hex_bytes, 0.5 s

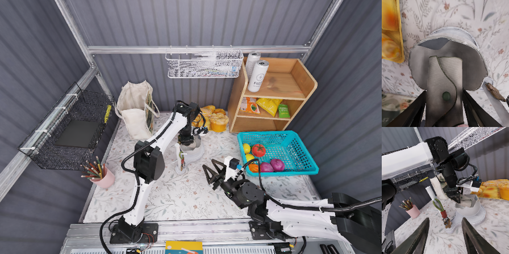R 75 579 276, -63 -7 78, 70 38 60, 56. L -30 676 472, 0 99 13, 17 13 -98, 59. Camera 792, -1 77 64, 100 1 0

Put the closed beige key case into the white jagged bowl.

8008008008008008005F982080E8BA80080080066D
